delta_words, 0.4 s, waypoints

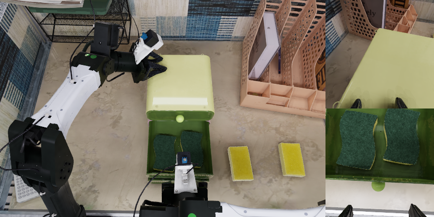R 45 676 98, -1 83 56, 100 -1 3, 63. L -13 619 444, 87 43 24, 28 -2 -96, 35. Camera 858, -1 90 43, 100 1 0

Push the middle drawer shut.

R left 2 down 63 away 12 tipaway 10 cw 2 close 1 L left 6 down 29 near 3 tipnear 4 ccw 2 tipleft 3 open 1
